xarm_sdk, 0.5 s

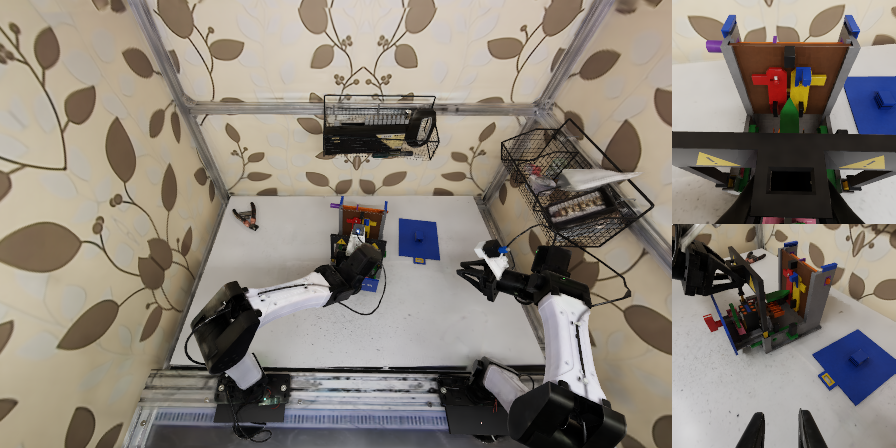R 246 -260 241, 57 69 -44, 77 -64 0, 21. L 344 16 184, 86 -14 -49, -16 -99 1, 34. Camera -127 70 889, 63 1 -78, 1 -100 -1
right.set_servo_cartesian([246.4, -260.5, 240.9, -179.4, -64.1, 49.8])
right.set_gripper_position(190)
left.set_servo_cartesian([344.3, 15.9, 183.5, 179.4, -60.4, -8.8])
left.set_gripper_position(311)

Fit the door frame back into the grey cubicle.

right.set_servo_cartesian([246.5, -260.4, 241.0, -179.5, -64.2, 50.0])
right.set_gripper_position(193)
left.set_servo_cartesian([339.5, 14.5, 167.5, 180.5, -57.8, -10.9])
left.set_gripper_position(293)
